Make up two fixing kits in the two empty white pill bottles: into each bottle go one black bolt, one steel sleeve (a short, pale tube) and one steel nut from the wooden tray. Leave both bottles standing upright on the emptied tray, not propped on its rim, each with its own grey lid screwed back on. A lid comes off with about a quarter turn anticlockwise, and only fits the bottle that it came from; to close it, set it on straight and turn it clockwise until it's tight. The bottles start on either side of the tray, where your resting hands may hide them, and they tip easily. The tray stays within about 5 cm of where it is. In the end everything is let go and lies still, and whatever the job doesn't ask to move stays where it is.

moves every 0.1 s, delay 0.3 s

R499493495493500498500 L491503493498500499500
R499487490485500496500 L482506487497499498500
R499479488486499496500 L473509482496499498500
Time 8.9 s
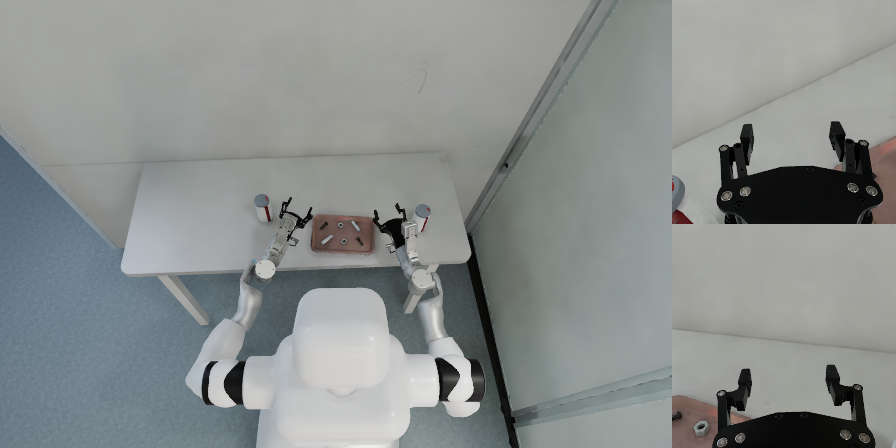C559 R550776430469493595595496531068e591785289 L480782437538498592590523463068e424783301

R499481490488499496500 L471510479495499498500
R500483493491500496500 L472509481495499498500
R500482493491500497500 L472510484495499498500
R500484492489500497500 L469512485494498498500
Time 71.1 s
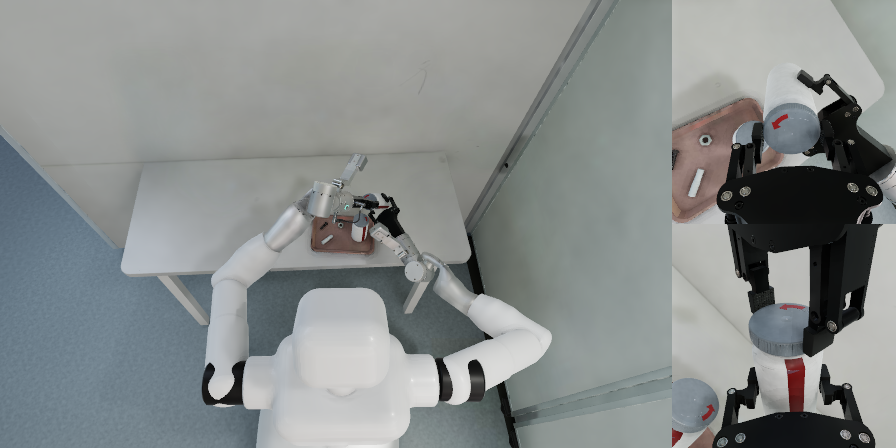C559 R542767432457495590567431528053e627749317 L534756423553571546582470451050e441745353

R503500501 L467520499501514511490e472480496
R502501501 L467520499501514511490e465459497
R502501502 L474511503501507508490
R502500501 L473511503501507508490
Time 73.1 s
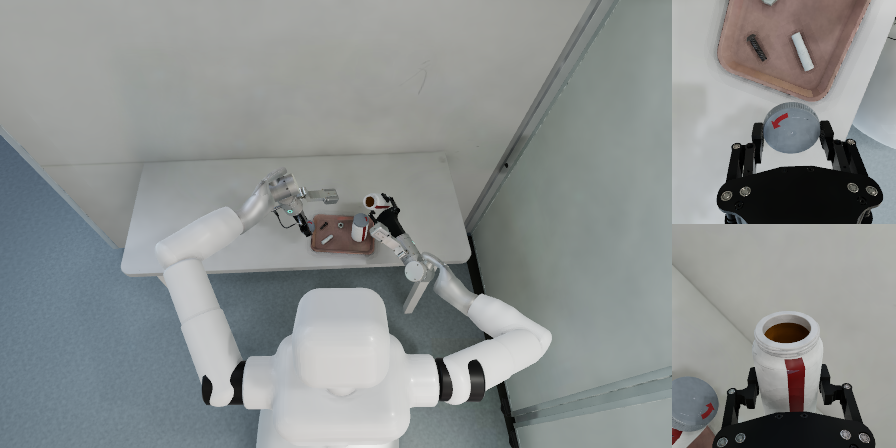C559 R542767432457496590567431528053e627749317 L485790419520597510533503406050e424706352

L492526498495499509490
L493519498496499507490
L495516499498499504490
L498514500
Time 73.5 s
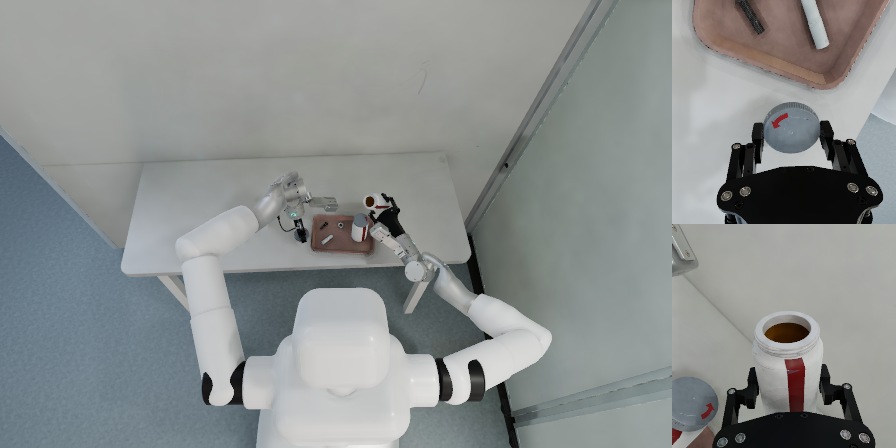C559 R542767432457496590567431528053e627749317 L480801419506600503534501406050e433709356

L498513499
L499510499
L499509499e506500501
L499508499e506500501
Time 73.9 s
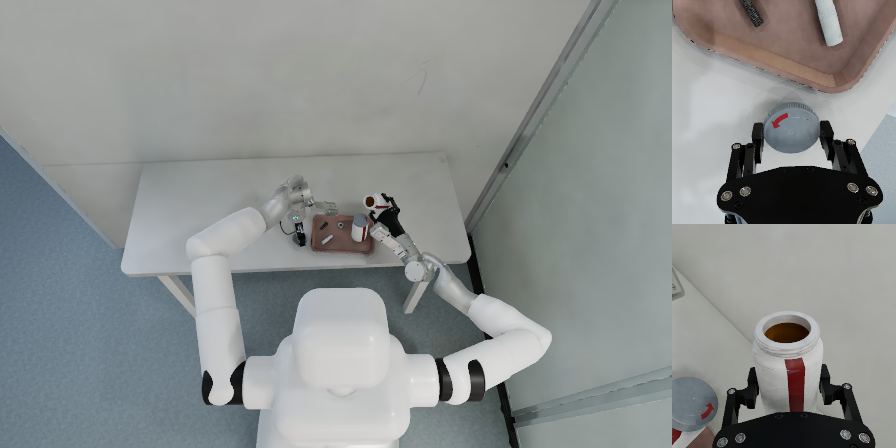C559 R542767432457496590567431528052e627749317 L479807419501600500534500406050e437711357

L497507500
L499507500499500501490
L499506499
L500502499
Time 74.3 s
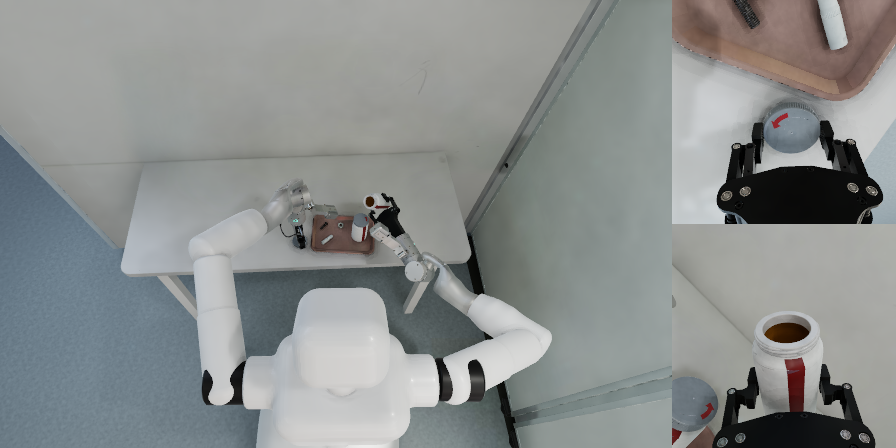C559 R542767432457496590567431528052e627749317 L478811418501600500534500406050e438712357

L499501499500500500518
L499501499500500500518
L499501499500500500515
hold
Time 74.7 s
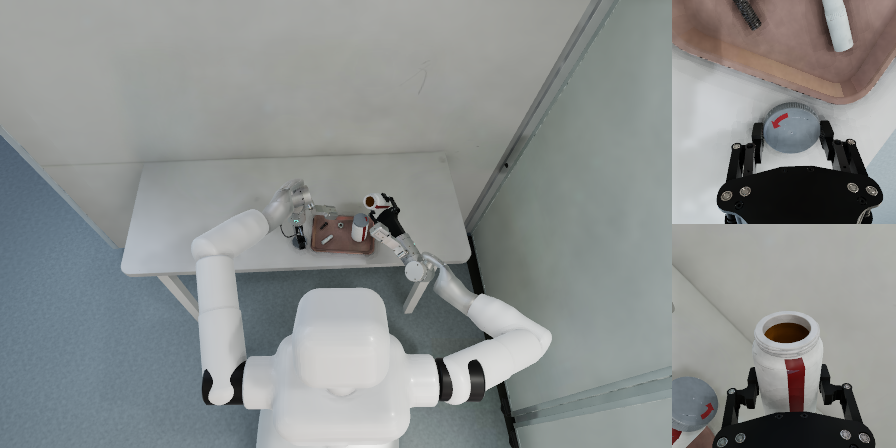C559 R542767432457496590567431528052e627749317 L478812419500600500534500406051e439713358

hold
hold
L502485499
L504470499
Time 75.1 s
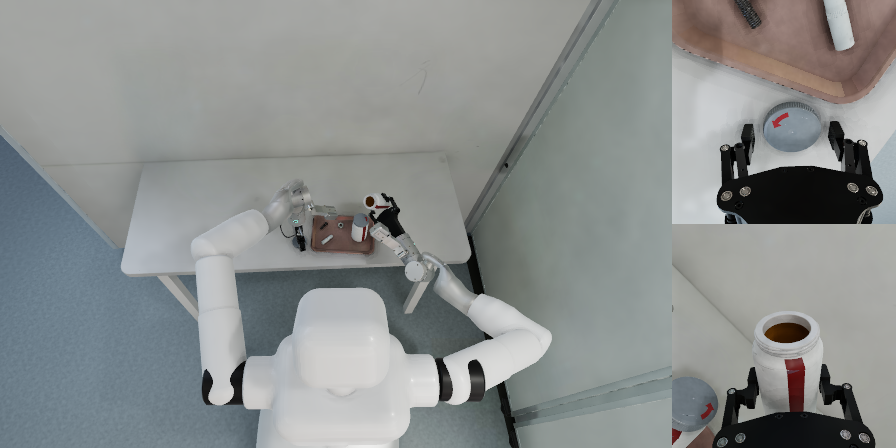C559 R542767432457496590567431528052e627749317 L478812418500600500534500406067e439713358

L509473503504496494461
L513485503508493487461
L515494499508492484473
L517497497508491484492
L519499496508491484500
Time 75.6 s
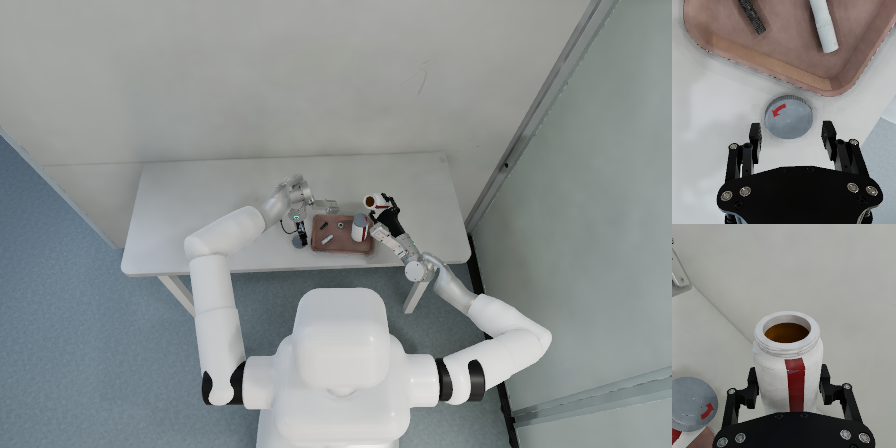C559 R542767432457496590567431528052e627749317 L481804419505600504537502407045e435710356

L519499496508492483500
L518499497508492483500e473519484
L517500497508492484500e477518484
L515500497508492485500
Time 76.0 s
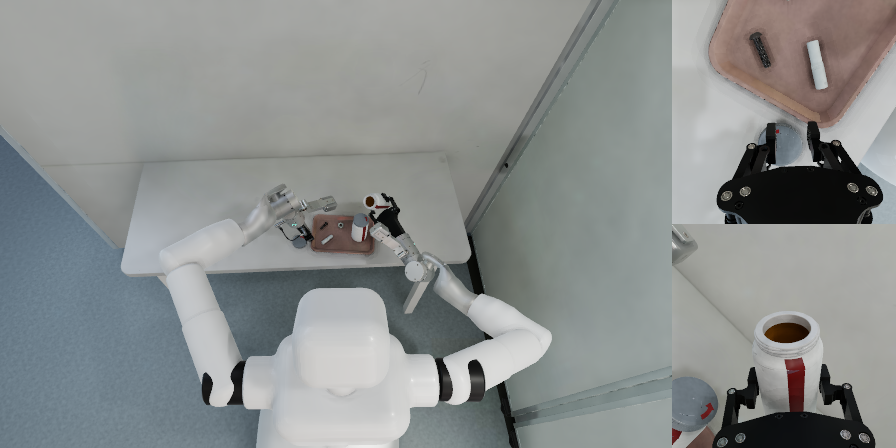C559 R542767432457496590567431528052e627749317 L488802420526594520549505413028e420717351

L514502496508492484500
L511507497505494488500
L508510496502497493500
L507508498502498496500
